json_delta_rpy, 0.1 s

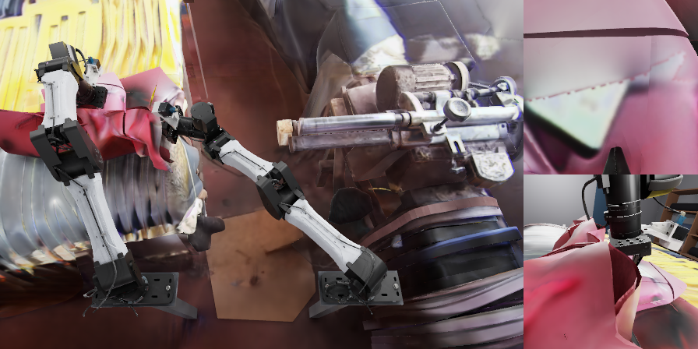R 467 299 104, 17 98 7, 97 -18 19, 19. L 550 482 72, 34 10 -93, -8 -99 -14, 0. Camera -123 -27 887, 46 -1 -89, -1 -100 1

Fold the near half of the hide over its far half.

{"right": {"rotation": {"roll": -0.2, "pitch": 0.1, "yaw": 0.0}, "grip": 0.00}}
